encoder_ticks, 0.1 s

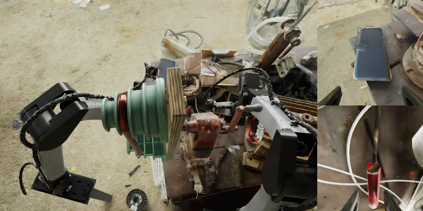R joints 8 110 73 -40 -4 -85, 394 -234 39, 23 10 -97, 97 4 23, 38. L joints -35 111 56 18 -25 -17, 436 80 60, 83 -6 -55, -9 -100 -1, 93. Camera -10 -48 790, 45 11 -89, 24 -97 0
2136,3295,2880,1598,1998,1084,38,1647,3316,2681,2255,1762,1852,93

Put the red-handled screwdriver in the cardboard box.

2135,3337,2906,1593,2002,1087,38,1647,3316,2681,2255,1762,1852,93
